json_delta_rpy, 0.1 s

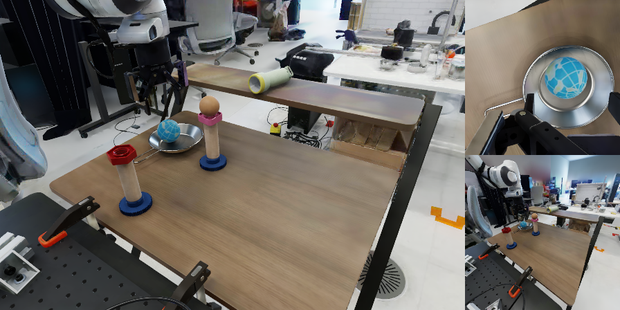R 620 239 97, 1 -1 -100, 97 -26 1, 77. Camera 185 -321 401, 65 53 -55, 61 -79 -4

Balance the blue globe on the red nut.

{"arm": {"grip": 0.90}}
